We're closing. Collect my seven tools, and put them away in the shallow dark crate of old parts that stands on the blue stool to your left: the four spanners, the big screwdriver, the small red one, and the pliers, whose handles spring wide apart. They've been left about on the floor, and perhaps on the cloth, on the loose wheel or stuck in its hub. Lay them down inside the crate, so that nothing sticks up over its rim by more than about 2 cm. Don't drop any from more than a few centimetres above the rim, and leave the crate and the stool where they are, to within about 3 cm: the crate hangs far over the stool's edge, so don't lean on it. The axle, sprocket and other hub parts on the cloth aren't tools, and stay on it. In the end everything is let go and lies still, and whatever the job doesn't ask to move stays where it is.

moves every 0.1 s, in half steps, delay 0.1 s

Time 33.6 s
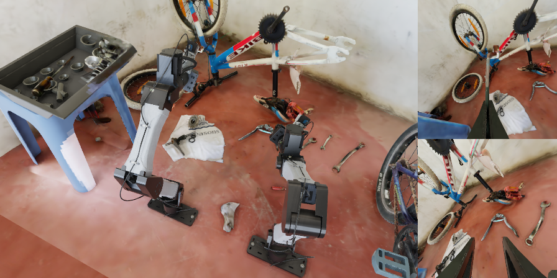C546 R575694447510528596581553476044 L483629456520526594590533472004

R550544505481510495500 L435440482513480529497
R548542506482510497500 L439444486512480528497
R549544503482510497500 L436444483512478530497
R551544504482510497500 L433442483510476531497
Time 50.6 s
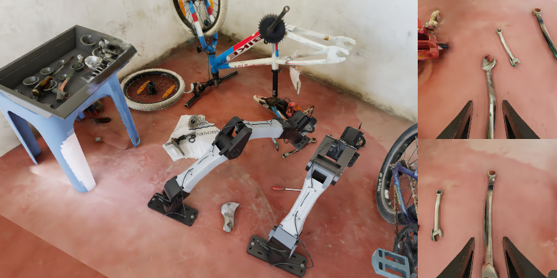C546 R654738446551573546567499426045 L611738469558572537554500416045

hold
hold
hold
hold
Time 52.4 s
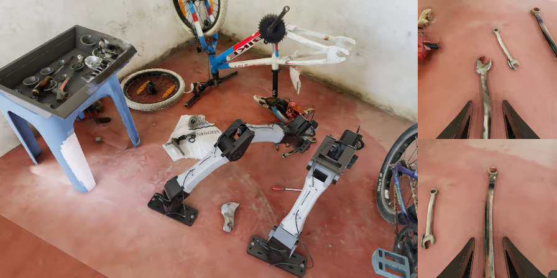C546 R655743447552571547567500426045 L615744468561570537553499415045

R487528490 L484536493498500508500
R487524490 L485530495498500508500
R487526490 L485530495498500508500
R489520493 L484530493498500508500
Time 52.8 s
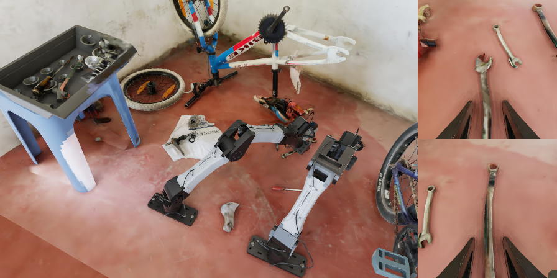C546 R654745446552572546567500426045 L615745468561570537553499415045

R493510497 L485526495497500507500
R496506498 L488520496
R496506498 L488520496497500507500
R496506498 L488520496497500507500
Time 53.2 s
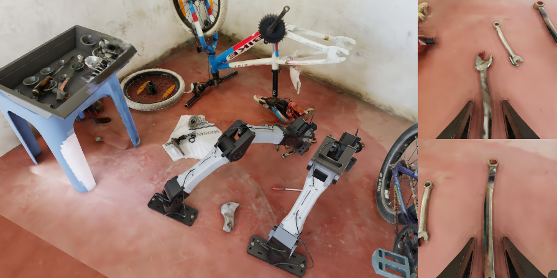C546 R654746446552572546567500426045 L614746468561570537553499415045

R498506497 L488518496497500507500
R498506497 L488518496497500507500
R498506497 L488518496497500507500
R496506498 L490518495
R496506498 L491518496
R498506497 L491516496
R499504498498500501460 L494512499498500504460
R497502499498500501460 L497506502498500504460
R499500498497500499480 L501502502498502504479
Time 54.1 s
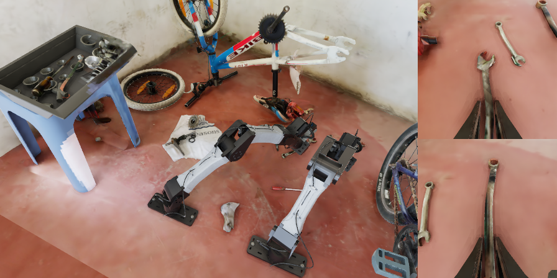C546 R654746446551572547567500426013 L614746469560570539554500416011

R502500499497502499489 L503500501497502502490
R502500499497502499489 L504500500498502501490
R502500496497502499489 L506500501498502501490
L506502501
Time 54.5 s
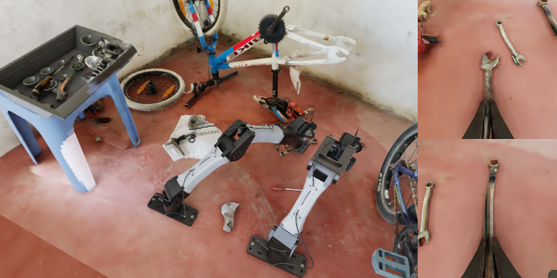C546 R654746446551572547567500426013 L613745469559571538554500416011

L506502501
L507502503
R503498498 L506502501
R504496500 L503504501
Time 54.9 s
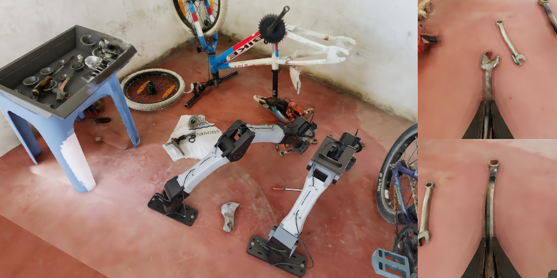C546 R654746446551572547567500426013 L613745469558572538554500416011

R504498500 L503504501
R504496500 L503504501
R504496500
R504496500
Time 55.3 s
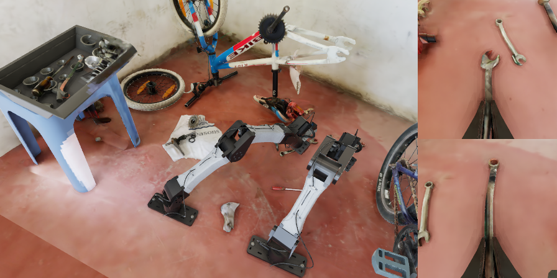C546 R654746446552572546567500426013 L614746469558572538554500416011

R504498500
R504498500
R503498501
R501496502
R501498502
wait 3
R492486502504498500490 L487478506493506497490
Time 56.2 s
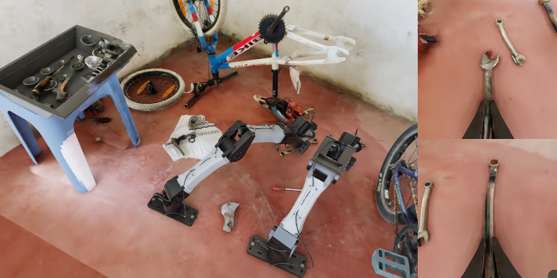C546 R654746446552572546567499425013 L614746469558572538554500416011

R482474504507498500490 L473452514486512497490
R473464505508498502490 L462430519481518495490
R472462503508498502490 L464424518485516495490
R464450506510496501490 L465398519490510492490
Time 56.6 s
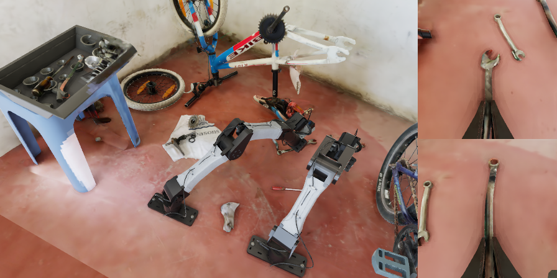C546 R653746445552573545566499425013 L610745469560576524547491412011

R460438511514494501490 L466374521495508489490
R456428516516492499490 L461350524496506486490
R465428519518492498490 L477356528503504482490
R476430522518492496490 L499362529511502477490
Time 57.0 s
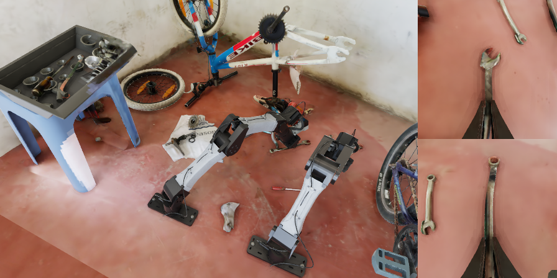C546 R648745444550574544566500425013 L601744469555582512545483412011

R483430522518494496490 L511358526516502476490
R484430524518494496490 L514360519519500477490
R487430525520492495490 L515360524519500477490
R478418525522492494490 L500338523518500475490
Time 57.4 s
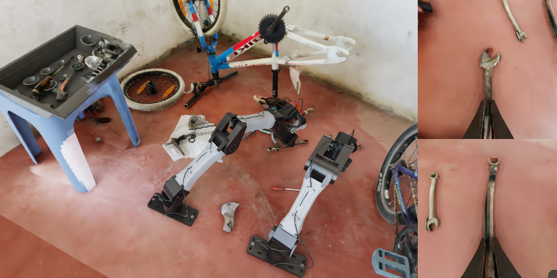C546 R648745444550575544565501424013 L600743469556582510544481412011

R477420524520492495490 L501338525518500475490
R481420526520492495490 L505340527519498474490
R486422527521492492490 L507352526520498476490
R482412528524492493490 L495340522517498478490
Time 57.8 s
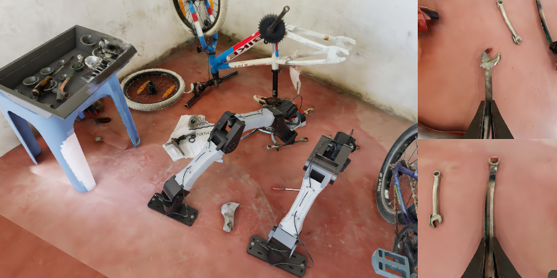C546 R646745444549575544566501424013 L600739469557582510543480412011

R482412528524492493490 L494344520515498479490
R485412528524492493490 L501344525519498477490
R487416529524492493490 L511346529521498473490
R491420527521492492490 L510356524522498475490
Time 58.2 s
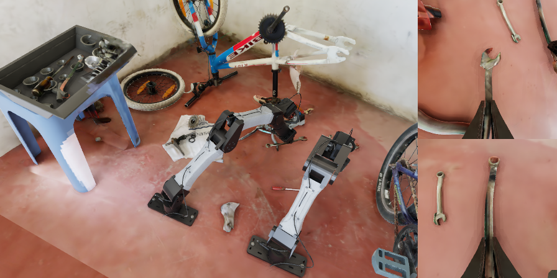C546 R645744444549575545566502425013 L598737469556582508544479413011

R480410529524492493490 L495336522518500475490
R480410529524492493490 L495338522519500477490
R486416527522492494490 L496348521519500477490
R490430522519494493490 L502368518517500478490
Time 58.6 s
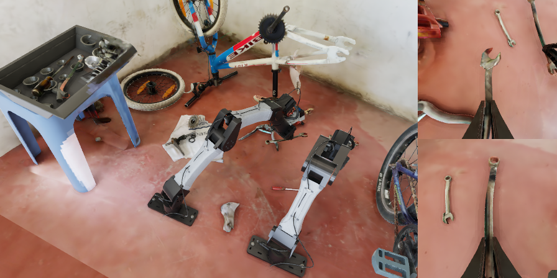C546 R643740445549573547566503425013 L597730470558581509543479412011

R484432519520494495490 L487366506514500484490
R475424520520494495490 L473350502512498485490
R479422523520494495490 L479350508517498482490
R486426523519494493490 L493356516520498479490
